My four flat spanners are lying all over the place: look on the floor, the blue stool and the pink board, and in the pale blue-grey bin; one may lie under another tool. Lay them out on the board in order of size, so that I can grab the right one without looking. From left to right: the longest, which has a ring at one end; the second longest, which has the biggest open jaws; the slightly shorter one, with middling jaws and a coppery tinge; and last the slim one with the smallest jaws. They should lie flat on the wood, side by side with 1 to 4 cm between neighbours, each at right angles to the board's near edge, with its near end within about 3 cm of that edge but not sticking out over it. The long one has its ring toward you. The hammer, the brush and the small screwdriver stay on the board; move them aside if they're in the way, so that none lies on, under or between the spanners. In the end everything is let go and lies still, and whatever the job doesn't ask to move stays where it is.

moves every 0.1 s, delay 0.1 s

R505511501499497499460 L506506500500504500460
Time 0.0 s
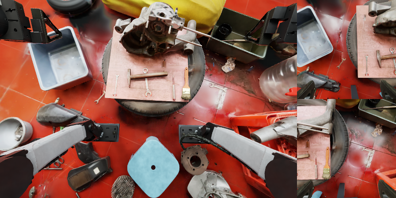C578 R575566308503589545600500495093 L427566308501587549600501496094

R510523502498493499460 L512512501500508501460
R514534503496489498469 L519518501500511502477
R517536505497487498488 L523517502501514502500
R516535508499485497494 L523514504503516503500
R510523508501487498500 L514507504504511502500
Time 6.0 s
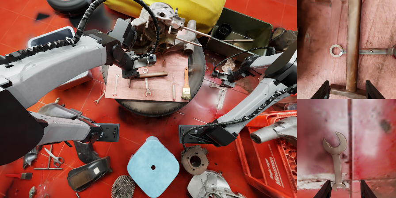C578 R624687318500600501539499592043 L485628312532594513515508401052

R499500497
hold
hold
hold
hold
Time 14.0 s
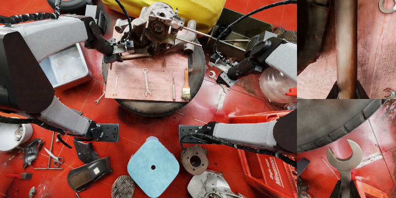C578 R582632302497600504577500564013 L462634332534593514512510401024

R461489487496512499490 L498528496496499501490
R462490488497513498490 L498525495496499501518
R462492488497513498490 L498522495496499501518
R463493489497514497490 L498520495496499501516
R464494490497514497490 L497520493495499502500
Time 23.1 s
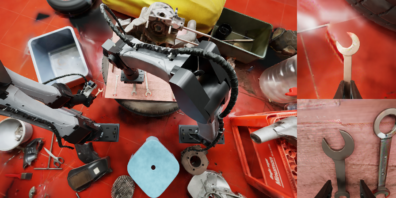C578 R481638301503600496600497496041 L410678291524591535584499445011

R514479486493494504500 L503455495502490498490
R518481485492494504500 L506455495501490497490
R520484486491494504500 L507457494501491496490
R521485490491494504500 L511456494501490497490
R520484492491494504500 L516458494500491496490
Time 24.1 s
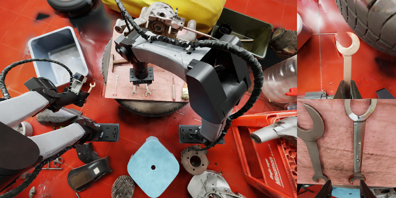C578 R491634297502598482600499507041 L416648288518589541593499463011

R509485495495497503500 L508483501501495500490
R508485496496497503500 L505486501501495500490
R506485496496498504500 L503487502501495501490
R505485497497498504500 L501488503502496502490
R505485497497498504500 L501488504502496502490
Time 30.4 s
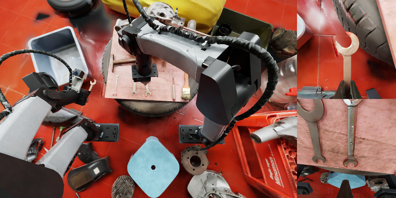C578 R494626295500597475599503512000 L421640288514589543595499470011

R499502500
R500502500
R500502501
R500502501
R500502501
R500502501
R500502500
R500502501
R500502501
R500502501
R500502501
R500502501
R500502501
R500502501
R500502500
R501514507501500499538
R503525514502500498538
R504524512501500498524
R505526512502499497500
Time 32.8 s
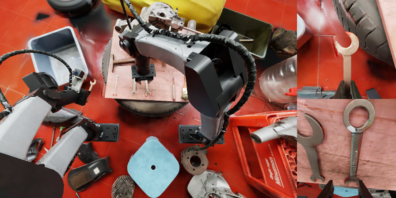C578 R492635300501597477599502513037 L421640288514589543595499470011

R509516504501499497500
R508516501
R508514500
R508514500
R508514500
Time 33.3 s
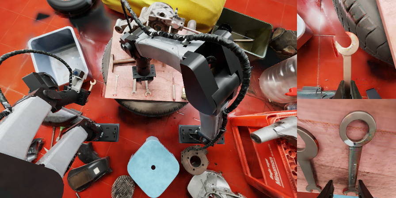C578 R493639301501598479599502513037 L421640288514589543595499470011

R509515499
R510516498
R509514498
R509512498
R509511498
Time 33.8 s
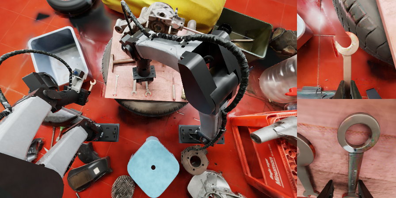C578 R493641301501598479599502513037 L421640288514589543595499470011

R509511499
R509511498
R509511498
R509511498
R509511498
R509511499
R509511498499500497490
R509511498499500497490
R508511498499500497485
R506511498499500498491
R505511498499500498488
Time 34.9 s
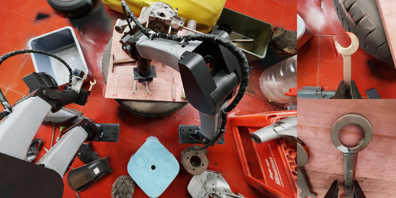C578 R494641301503598479599500513022 L421640288514589543595499470011

R505511498499500498492
R504510498499500498495
R504510497
R504510498
R504510498
R504510498499500498494
R504510498499500498494
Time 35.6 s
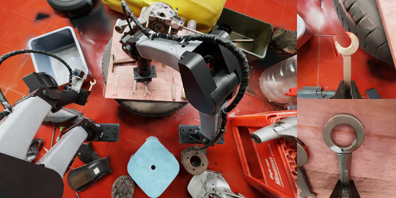C578 R494641301503598479599500513013 L421640288514589543595499470011

R504510498499500499495
R504510498
R504510498
R505510497499500498487
R505510497
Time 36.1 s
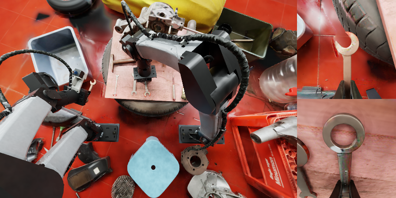C578 R494641301503598479599500513013 L421640288514589543595499470011

R505510497
R505510497
R505510497
R505510497
R505510497
R505510497
R505510497
R505510497
R505510497
R505510497
R505510497
R502503499
R500497500498500499490
R499489501
R500481501
R501480499499492500490
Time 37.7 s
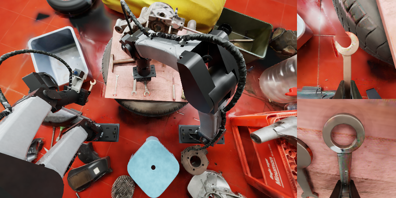C578 R493640302503598479599500513013 L421640288514589543595499470011

R502483497499486499490
R502486496499478499490
R503488496500474499490
R502490496500471499490
R501491495500469498490
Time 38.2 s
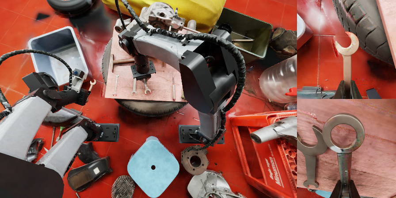C578 R492637303505598480595501530013 L421640288514589543595499470011

R500490497500469498490
R500490498500469498490
R500491498500469498490
R500491497500468498490
R499491497500468498490
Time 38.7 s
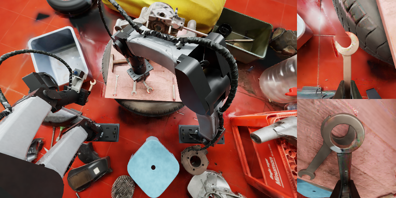C578 R490635302510598484578502562013 L421640288514589543595499470011

R499491498500468498490
R498491499500468498490
R498491500501469497490
R498491500501468497490
R497491499500468497490
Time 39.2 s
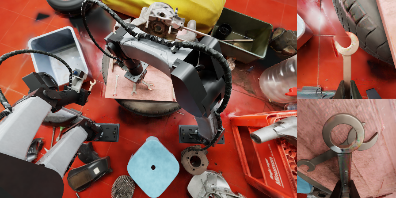C578 R488633302515598491551501586013 L421640288514589543595499470011

R497492499500468497490
R496492500500469497490
R496493500500469497490
R495492501500469497490
R495493501500468497490
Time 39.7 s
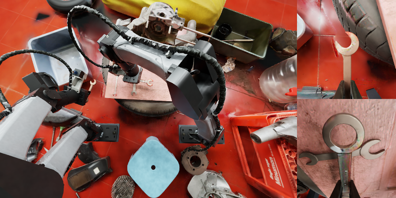C578 R485632302517598497517500599013 L421640288514589543595499470011

R494492501500468497490
R493493501500468497490
R492493501500468498490
R491493501500468498490
R490493502501469498490
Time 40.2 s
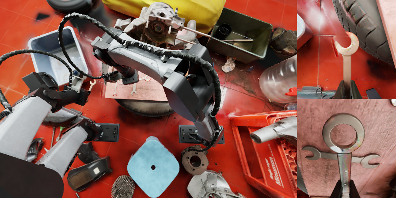C578 R482631302518598504480500598013 L421640288514589543595499470011

R488492504501469499490
R487493504501469499490
R487493504501468499490
R487494504501468498490
R486493503501468498490
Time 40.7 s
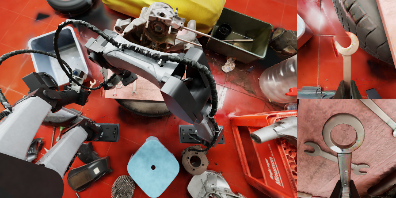C578 R478630303516598510446500584013 L421640288514589543595499470011

R485493504501468499490
R486493503501468499490
R486493504501468499490
R485493504502468499490
R484493504502468499490
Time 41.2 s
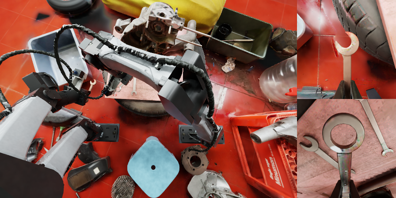C578 R473629304511598515419500559013 L421640288514589543595499470011

R489494503502477499490
R489494502502478499490
R490494502501479499490
R489494502501480499490
R489494502501480499490
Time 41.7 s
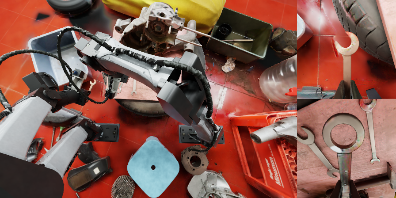C578 R469629305507598518406500535013 L421640288514589543595499470011

R489494501501479499490
R489494501501479499490
R491495500501484500490
R494495500501489500490
R496496499500494500490
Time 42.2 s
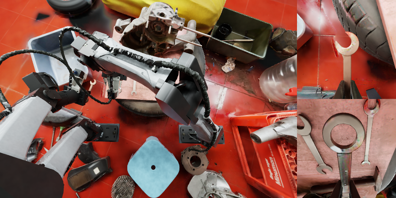C578 R466628306504598519401501514013 L421640288514589543595499470011

R497496498500496500490
R498496498
R498496498
R498496499
R499496499
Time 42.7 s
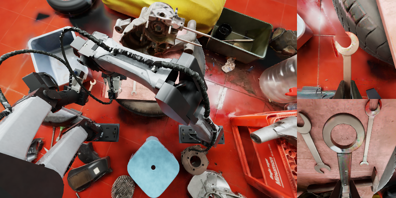C578 R466628306503598520401501510013 L421640288514589543595499470011

R500497499
R502499499
R502499499
hold
hold
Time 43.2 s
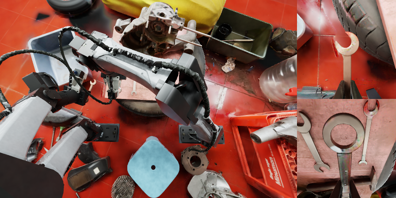C578 R465627306503598520400501510013 L421640288514589543595499470011

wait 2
R500508500
R500517501
R501524501
R501526501
R499523503
R498521504501499502490
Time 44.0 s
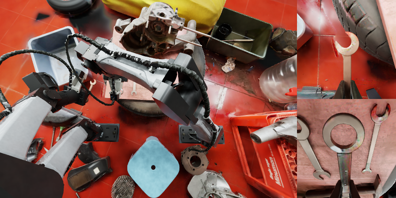C578 R466632305504598519400502510013 L421640288514589543595499470011

R498520504
R500519503
R499517503
R500517503
R502519502
